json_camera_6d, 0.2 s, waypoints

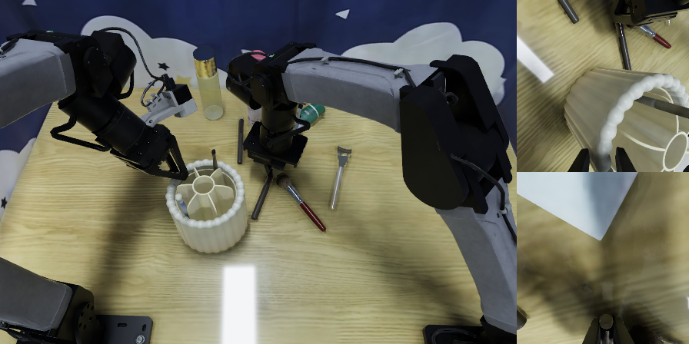R 28 -3 713, -3 57 82, 93 32 -19, 12. L -133 -1 592, 54 53 65, 69 17 -71, 24. Camera 616, -1 -53 -85
{"right": {"position": [0.028, -0.003, 0.713], "rotation": [0.370, -0.754, 0.542, 0.929, 0.321, -0.187], "gripper": 0.012}, "left": {"position": [-0.133, -0.001, 0.592], "rotation": [0.488, -0.830, 0.271, 0.685, 0.173, -0.707], "gripper": 0.024}}

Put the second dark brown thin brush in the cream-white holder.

{"right": {"position": [0.036, -0.022, 0.666], "rotation": [0.304, -0.799, 0.519, 0.948, 0.309, -0.079], "gripper": 0.007}, "left": {"position": [-0.134, 0.000, 0.594], "rotation": [0.491, -0.826, 0.279, 0.689, 0.172, -0.704], "gripper": 0.020}}
